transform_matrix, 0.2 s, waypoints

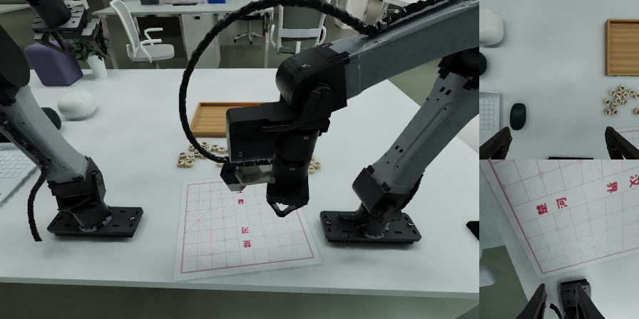R -27 -108 119, 7 2 -100, 99 -12 7, 32. L 279 363 320, 48 2 -88, 3 -100 -1, 93. Camera -327 -45 480, 77 4 -64, 4 -100 -2
right matrix: 0.122 0.990 0.074 -0.027 0.992 -0.124 0.024 -0.108 0.033 0.070 -0.997 0.119; gripper: 0.032
left matrix: 0.878 0.025 0.479 0.279 0.020 -1.000 0.017 0.363 0.479 -0.006 -0.878 0.320; gripper: 0.093

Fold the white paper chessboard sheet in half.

right matrix: -0.013 0.999 0.031 -0.055 1.000 0.013 0.011 -0.085 0.011 0.031 -0.999 0.102; gripper: 0.031
